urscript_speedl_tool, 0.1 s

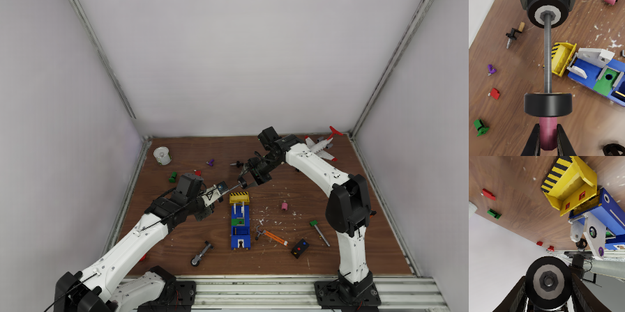R 12 708 456, -69 71 -13, 51 34 -79, 47. L -115 712 379, 34 77 54, 50 33 -80, 17. Camera 879, -3 77 64, 100 4 0

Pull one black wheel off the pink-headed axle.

speedl(in_tool([0.032, -0.003, -0.031, 0.00, 0.00, 0.00]), a=5) # right
rq_move(144) # right
speedl(in_tool([0.000, 0.000, 0.000, 0.00, 0.00, 0.00]), a=5) # left
rq_move(255) # left
